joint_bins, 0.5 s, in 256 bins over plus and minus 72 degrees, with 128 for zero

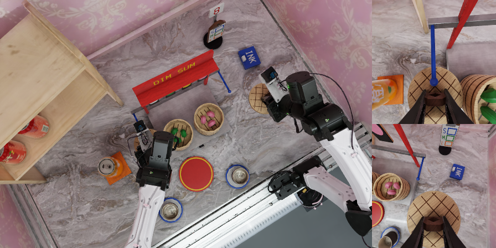R joints -3 62 61 -55 -6 -9, 275 -302 219, 56 7 -83, 13 -99 0, 30. L joints -40 101 68 -28 -22 -30, 358 82 107, 59 -1 -81, -7 -100 -4, 30. Camera 186 39 1144, 15 -9 -98, -51 -86 0

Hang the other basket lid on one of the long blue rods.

128 128 128 128 128 128 43 129 129 129 131 129 129 44
